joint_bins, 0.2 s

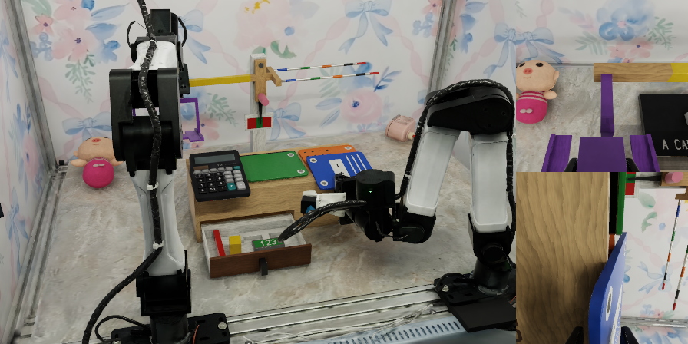R joints 66 102 18 76 64 -82, 263 -90 124, 100 3 -7, 7 0 100, 25. L joints -7 89 87 -35 -7 -4, 455 267 296, 80 0 -60, 0 -100 0, 26. Camera -658 297 701, 85 -19 -49, -21 -98 0

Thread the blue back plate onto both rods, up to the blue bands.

128 120 130 110 130 131 20 125 130 130 128 125 126 0
